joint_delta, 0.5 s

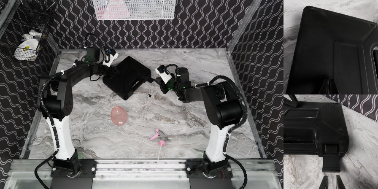R joints 16 113 54 30 -28 -18, 452 -90 69, 60 67 -44, 75 -66 4, 11. L joints -9 122 88 -19 32 12, 505 135 81, 42 -60 -68, -60 -75 29, 3. Camera -102 -22 852, 51 2 -86, 0 -100 -2

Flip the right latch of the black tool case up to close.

R495509489469499500499 L497507496474502502499
